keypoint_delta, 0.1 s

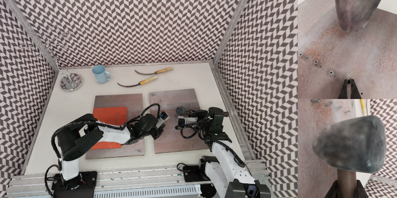R 215 739 388, -31 54 78, 3 -82 58, 24. L 70 802 345, 68 59 43, 55 -3 -83, 5. Camera 847, -1 84 54, 100 1 0

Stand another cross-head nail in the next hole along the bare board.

R500500500501480514499520486 L500506501497502504503501495
